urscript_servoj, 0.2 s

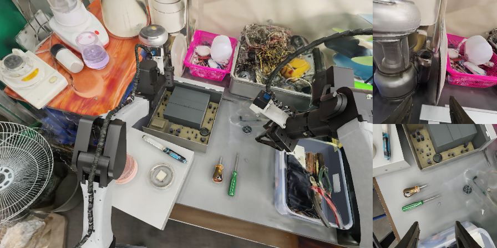R joints -5 95 99 -80 -26 -59, 345 -186 235, 26 42 -87, 84 -54 -1, 47. L joints -7 136 101 19 5 -8, 670 137 138, 94 -19 -28, -15 -97 16, 48. Camera 84 9 699, 50 4 -86, 9 -100 1
servoj([-0.0906, 1.6559, 1.7239, -1.3878, -0.4577, -1.0362]) # right
rq_move(127) # right
servoj([-0.1145, 2.3659, 1.7547, 0.3289, 0.0831, -0.1471]) # left
rq_move(124) # left

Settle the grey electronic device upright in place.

rq_move(126) # right
servoj([-0.1404, 2.4116, 1.8024, 0.3156, 0.0502, -0.1201]) # left
rq_move(125) # left
